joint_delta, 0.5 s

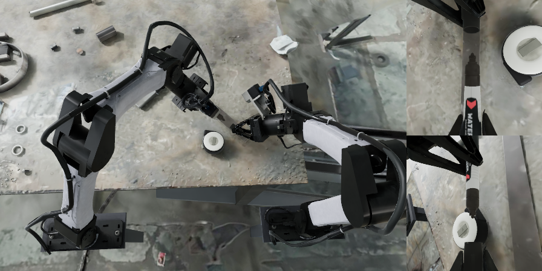R joints 8 89 37 -13 -52 -8, 268 -129 77, 15 82 -55, 54 -54 -65, 18. L joints -34 126 101 -51 33 101, 343 -42 79, -14 -56 -82, -68 66 -33, 17. Camera -35 -13 881, 34 -2 -94, -4 -100 1

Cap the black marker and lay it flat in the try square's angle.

R518511507525510526486 L500500500500500500486
